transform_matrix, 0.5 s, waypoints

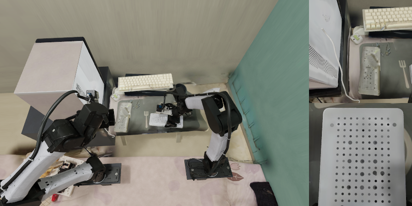R 290 -86 19, 6 51 -86, 99 -14 -2, 79. L 191 211 303, 81 -1 -59, -1 -100 -1, 91. Camera -187 -7 902, 56 -1 -83, -5 -100 -2
right matrix: 0.128 0.990 0.055 0.290 0.846 -0.138 0.515 -0.086 0.517 -0.019 -0.856 0.019; gripper: 0.079
left matrix: 0.588 -0.014 0.809 0.191 -0.016 -1.000 -0.006 0.211 0.809 -0.009 -0.588 0.303; gripper: 0.091

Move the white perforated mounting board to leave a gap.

right matrix: 0.442 0.844 0.303 0.312 0.719 -0.535 0.442 -0.092 0.536 0.022 -0.844 0.065; gripper: 0.074
left matrix: 0.570 -0.023 0.822 0.189 -0.009 -1.000 -0.021 0.214 0.822 0.005 -0.570 0.314; gripper: 0.092
